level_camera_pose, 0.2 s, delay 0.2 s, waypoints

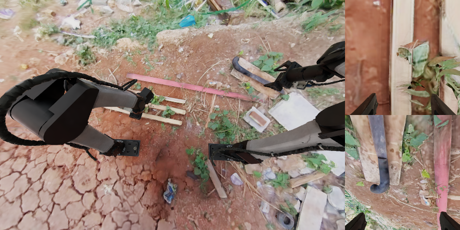R 533 462 312, -7 89 45, -44 38 -81, 85. L -239 621 165, -40 91 9, 22 0 98, 61. Camera 683, 0 97 23, 100 0 0
R633615328493589545456538419085 L440655291460591509522500598061

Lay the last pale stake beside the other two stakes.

R633616328493589545456538418085 L427633293459591506521504598079
